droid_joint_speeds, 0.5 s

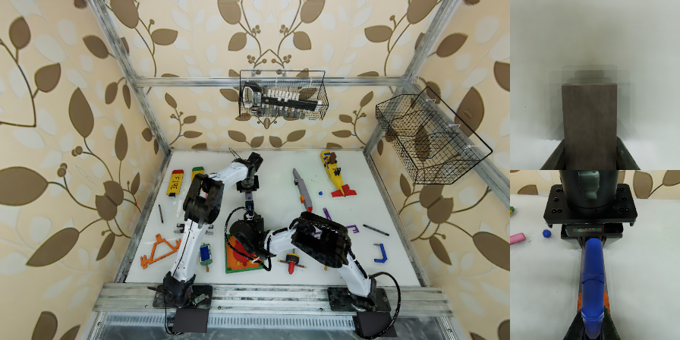R joints 66 126 64 25 57 32, 318 77 57, 94 8 -33, 8 -100 -1, 12. L joints -27 135 106 -49 -8 -34, 462 95 18, 26 3 -97, 12 -99 1, 34. Camera -124 31 871, 64 3 -77, 2 -100 -2

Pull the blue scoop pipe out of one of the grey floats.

[0.03, -0.01, -0.02, -0.03, 0.01, 0.03, 1.00, 0.00, 0.00, 0.00, 0.00, 0.00, 0.00, 1.00]
